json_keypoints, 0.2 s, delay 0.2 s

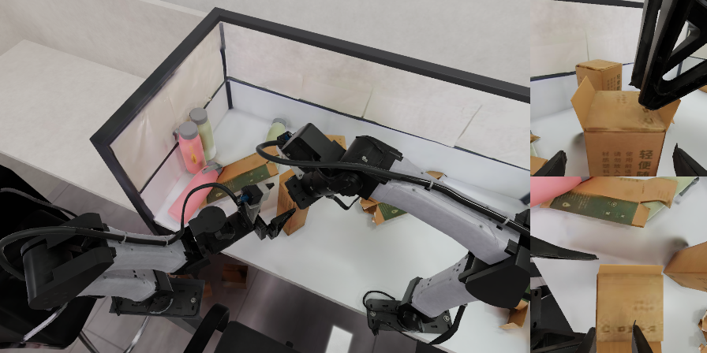R 209 -17 238, 39 28 -88, 64 -77 4, 24. L 206 21 186, 62 -78 0, -78 -62 1, 79. Camera -156 34 845, 54 3 -84, 7 -100 0
{"right": {"points": [162.1, -50.3, 342.9, 195.1, 0.2, 236.9, 223.1, -33.5, 238.6]}, "left": {"points": [131.4, 115.2, 185.6, 167.3, -9.6, 186.4, 244.8, 52.1, 185.7]}}

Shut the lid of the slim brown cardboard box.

{"right": {"points": [153.2, -59.6, 374.0, 189.9, -1.5, 273.0, 218.5, -36.7, 273.3]}, "left": {"points": [119.4, 135.8, 182.8, 157.2, 11.5, 181.2, 234.2, 74.9, 180.9]}}
